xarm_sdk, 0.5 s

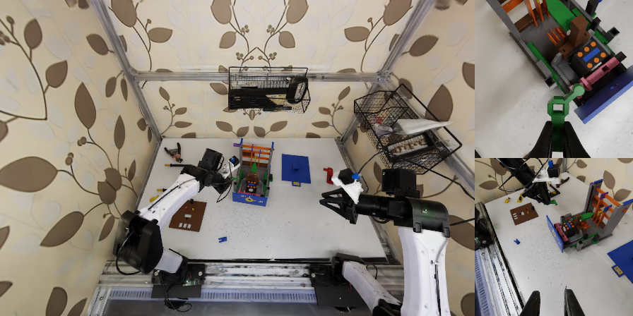R 160 -197 334, 43 73 -53, 83 -55 -10, 21. L 326 123 166, 40 -39 -83, -74 -67 -4, 11. Camera -127 70 889, 63 1 -78, 1 -100 -1
right.set_servo_cartesian([160.4, -196.7, 334.2, -169.8, -57.6, 47.5])
right.set_gripper_position(193)
left.set_servo_cartesian([325.8, 123.4, 166.5, -177.2, -34.0, -49.6])
left.set_gripper_position(102)

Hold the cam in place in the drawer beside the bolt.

right.set_servo_cartesian([160.5, -167.0, 325.1, -149.9, -46.1, 27.5])
right.set_gripper_position(192)
left.set_servo_cartesian([335.1, 42.7, 183.5, -169.8, -47.3, -64.8])
left.set_gripper_position(0)
